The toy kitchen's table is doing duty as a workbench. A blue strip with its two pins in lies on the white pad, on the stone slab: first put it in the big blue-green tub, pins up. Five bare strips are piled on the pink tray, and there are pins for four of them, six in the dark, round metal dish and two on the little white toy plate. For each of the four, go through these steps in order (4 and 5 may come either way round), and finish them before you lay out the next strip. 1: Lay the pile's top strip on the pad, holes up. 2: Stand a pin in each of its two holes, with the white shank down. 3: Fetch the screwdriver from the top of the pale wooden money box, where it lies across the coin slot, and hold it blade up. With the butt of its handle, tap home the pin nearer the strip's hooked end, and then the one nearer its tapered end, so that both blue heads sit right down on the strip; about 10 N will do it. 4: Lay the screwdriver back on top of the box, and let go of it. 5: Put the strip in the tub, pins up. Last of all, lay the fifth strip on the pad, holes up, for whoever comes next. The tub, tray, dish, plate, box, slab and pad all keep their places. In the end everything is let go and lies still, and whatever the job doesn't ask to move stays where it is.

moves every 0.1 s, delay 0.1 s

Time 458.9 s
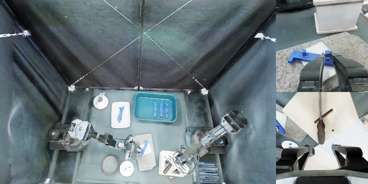C564 R556775251477594474425500566046 L519801281593534483481502402008

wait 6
L499502499
L499504499
L499505499
L499504498
L499504498
L499504498
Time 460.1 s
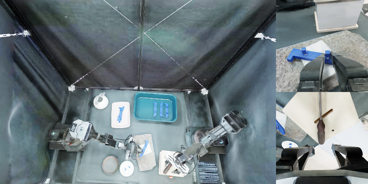C564 R556775251477594474425500566046 L519803282593534483482501402008

L499503498
L499502498
L500500498
L500500498
L499500498
L499500498
L500500498
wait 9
L499500499500501500514
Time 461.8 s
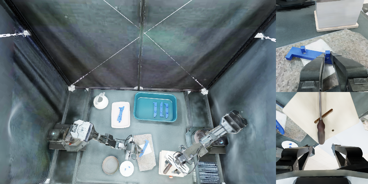C564 R556775251477594474425500566046 L518804282593534483482501402008

L500500500500501500511
L500500500500500500506
hold
hold
hold
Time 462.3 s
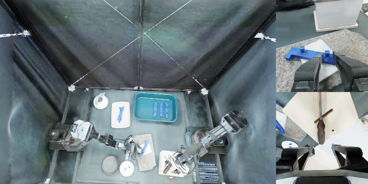C564 R556775251477594474425500566046 L518804281592534483481502402018

R500503500 L496496501
R500507500 L491492502
R500511500 L487489503
R500513500 L486486503
R500510501 L488489503
R501510500 L488492505499500498516
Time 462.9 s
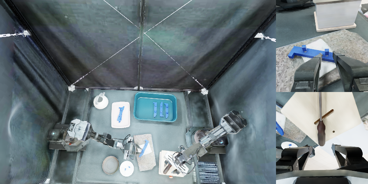C564 R556778251476594474425500566046 L515801282593534483481502402018

R501510501 L486494507499499496516
R501510501 L486495508499499495509
R501510501 L487495509499498495500
R501509500 L488496510499498496500
R501509501 L489496511499498496500
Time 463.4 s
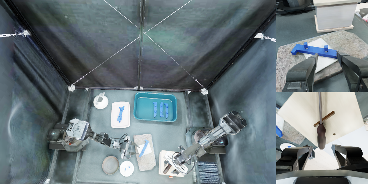C564 R556781251476594474425500566046 L510799283595528482481502402033

R501507501 L491497510499498497500
R501507501 L491499510
R501507501 L491500508500499499500
R501507501 L491500508500499498500
R502506501 L492500509
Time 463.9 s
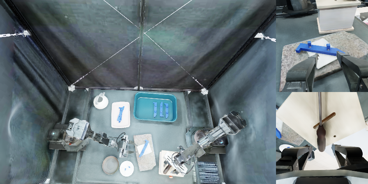C564 R556783251476594474425500566046 L508798285596523483482502402033

R501506501 L492502508499498499500
R501506501 L492503508
R501506500 L491504508500498500500
R501506501 L491505507500499500500
R501505501 L492505508500498499500
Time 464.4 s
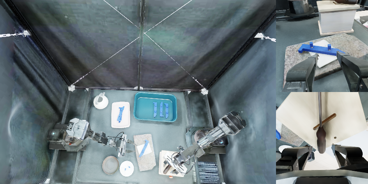C564 R556785251476594474425500566046 L506797286597519484483502401033

R502506501 L492505509
R501506501 L491505508500498500500
R502506501 L491505509
R501506501 L491505508500499500500
R501505501 L491506508
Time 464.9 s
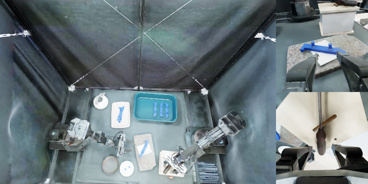C564 R556786251476594474425500566046 L504796287597516484484502401033

R501504501 L493506507
R502504501 L494506506
R501503501 L495506505
R501502500 L496506505
L496506504
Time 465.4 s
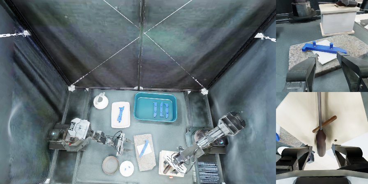C564 R556787251477594474425500566046 L503796288598515484484502401033

L496506504
L496505504
L498503503
hold
hold
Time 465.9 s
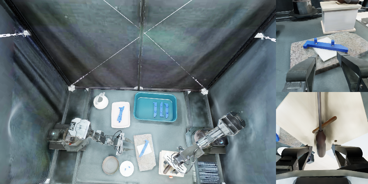C564 R556787251477594474425500566046 L502798289597517485485502401033

hold
hold
R500499500499500500460
R500500501500500500460
R500500501500500500468
R499499500500500500478
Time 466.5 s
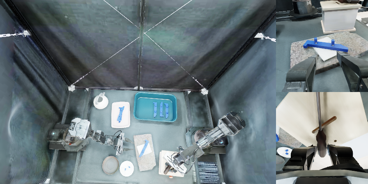C564 R556787251477594474425500566023 L502798289597517485485502401033

R499500500500500500478
R500500501500500500478
R500492501
R499485501
R499478500
R496472498
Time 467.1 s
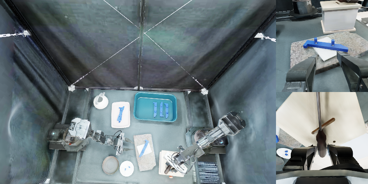C564 R557785251479594474424501565023 L502798289597517485485502401033

R493479502500493503490
R490487507501485505490
R487492510501481505490
R486493510500481505490
R487495509500481505490
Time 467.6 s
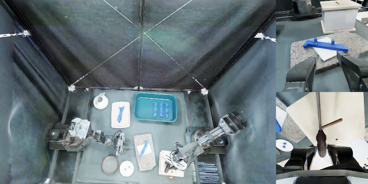C564 R555781254481594472411496546023 L502798289597517485485502401033

R488496508500480506490
R488496508499480506490
R487496509499481506490
R487495509499481507490
R487495509499481507490
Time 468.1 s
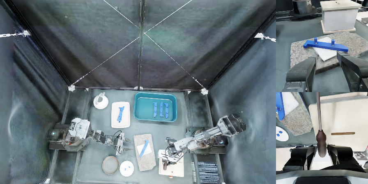C564 R552782259484593466402488514023 L502798289597517485485502401033

R487495508498481508490
R487495508498481509490
R486495509498481510490
R486495509498482510490
R486495509497482510490
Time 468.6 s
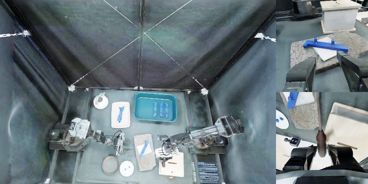C564 R548782263485590459405476482023 L502798289597517485485502401033

R487495509497482511490
R486494509497482512490
R487494509497483512490
R487494509497483513490
R486494510497483513490
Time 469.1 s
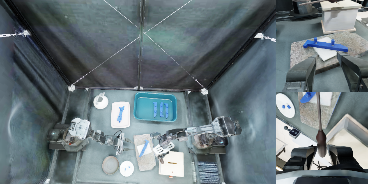C564 R545783267485586451419461456023 L502798289597517485485502401033

R486494509497483514490
R486493509497484515490
R486493509497485515490
R486493509498485516490
R486494509498485516490
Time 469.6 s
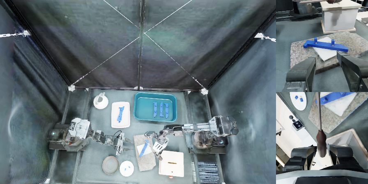C564 R542783271483581444444445438023 L502798289597517485485502401033

R487494509498485516490
R487494509497486517490
R487494509497486517490
R486495509498486518490
R486495509498486518490
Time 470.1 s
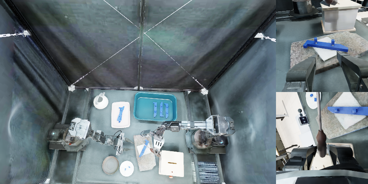C564 R538783275479574437476433430023 L502798289597517485485502401033

R486495509498487519490
R486495510498488519490
R487495509499488519490
R488495509499488519490
R488496508499488520490
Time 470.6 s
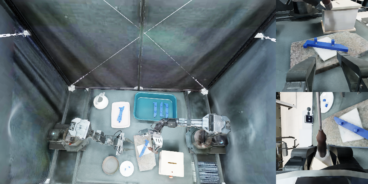C564 R534785279475567430511430429023 L502798289597517485485502401033

R488496508499489520490
R488496508499490520490
R489497508499490520490
R490498508499491520490
R490499508499491520490
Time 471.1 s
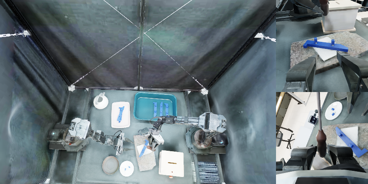C564 R530786282470559425544439434023 L502798289597517485485502401033

R491499508500492520490
R493500507500492520490
R495499505499495513490
R495499504500496512490
R495498505500496513490
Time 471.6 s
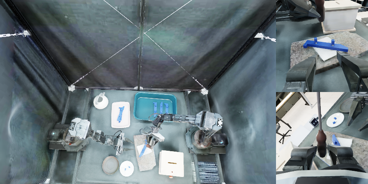C564 R528787285465552422566454440023 L502798289597517485485502401034

R495498504500496513490
R496499505500497512490
R496499504500497512490
R496499504500497511490
R496499504500498510490
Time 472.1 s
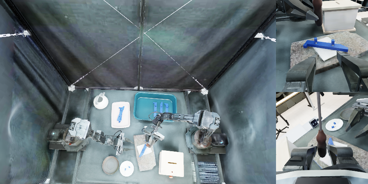C564 R526788287462547420578470445023 L502798289597517485485502401033

R496498504500498510490
R497498503500499510490
R497498503500499510490
R497498503500498510490
R497498503500499508490
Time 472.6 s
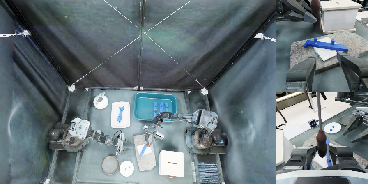C564 R524789288459543420584483448023 L502798289597517485485502401034

R497497503500499508490
R497498504500499508490
R497498504500499509490
R497499504500499510490
R497498503500499508490
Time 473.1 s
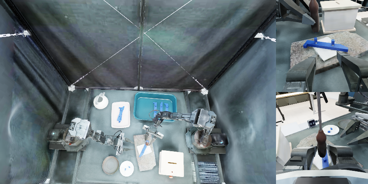C564 R523790290456539419587496451023 L502798289597517485485502401033

R498497502499500504490
R499496501
R499495500
R499495500
R499495501
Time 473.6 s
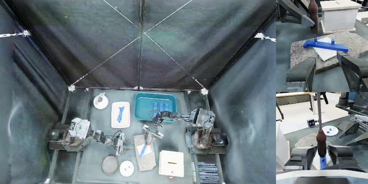C564 R523791290455538419587498451023 L502798289597517485485502401033

R500496501
R500497501
R500497500
R500497500
R500498500
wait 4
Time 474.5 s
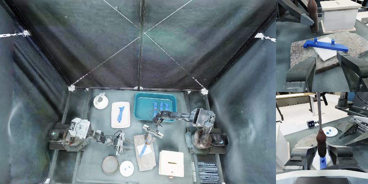C564 R522790290455537419587498451023 L502798289597517485485502401034

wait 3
R500502500
R500504500
R499505501
R499507501
R499508501
R499509501
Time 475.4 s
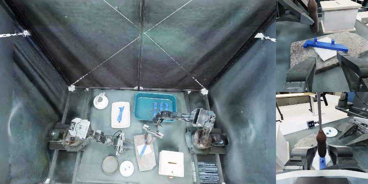C564 R522790290455536419587500451023 L502798289597517485485502401034

R499508501
R500507501
R499506501
R499506501
R499504500
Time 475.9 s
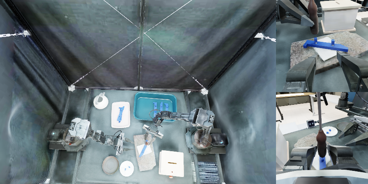C564 R522791290455537419587499451023 L502798289597517485485502401034

R500502500
hold
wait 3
R501503500
R501506500
R501506500
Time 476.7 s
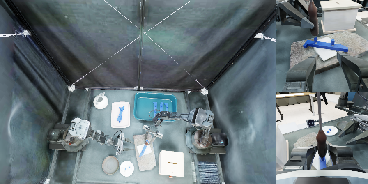C564 R522793290455537419587499451023 L502798289597517485485502401034

R502507500
R502507500
R502506500
R503505500
R504506500
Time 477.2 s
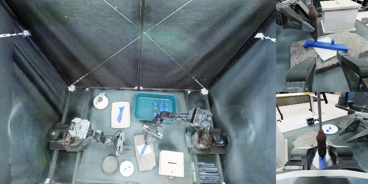C564 R522795290454536419587499451023 L502798289597517485485502401034

R505507500
R506508500
R506509500
R506510499
R507510499
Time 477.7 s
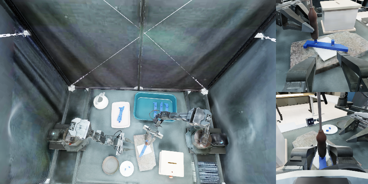C564 R523795291454535419587500450023 L502798289597517485485502401034

R507510500
R507511500
R508513500500500497490
R509514500501500496490
R509515500501500496490
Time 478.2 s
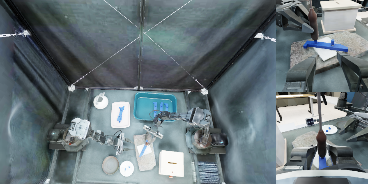C564 R523796291453534419587501450023 L502798289597517485485502401034

R510515500501499496490
R509515500501499496490
R510514499501499496490
R509514500501499495490
R509514500501499495490
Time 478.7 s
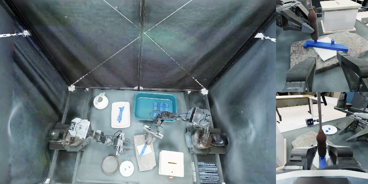C564 R523796291452533419586502450023 L502798289597517485485502401034

R509514500502499496490
R509515500502499496490
R509514500501499495490
R509514500501499495490
R503498499502499495490
R497481498502499495490
R495483494502499497490
R492486489
R492491486501498502490
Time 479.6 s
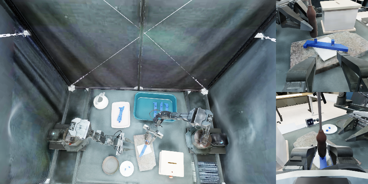C564 R522794290454537419586496449023 L502798289597517485485502401034

R492492486
R492493488
R493493489
R494494491
R494494492
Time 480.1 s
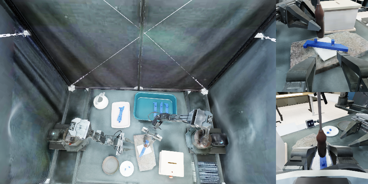C564 R520793286454537419587497450023 L502798289597517485485502401034

R494494492
R494494491
R495494491
R495495492
R495495492
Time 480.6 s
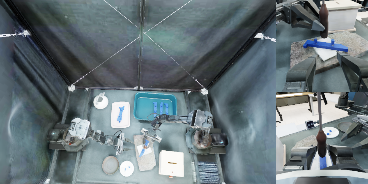C564 R519793284454537419586498450023 L502798289597517485485502401034

R495495492
R495495492
R495496492
R495496492
R496496492
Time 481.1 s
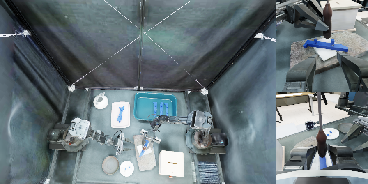C564 R518793282454537419586498450023 L502798289597517485485502401034

R495496492
R495497492
R496497493
R497497495
R497497496
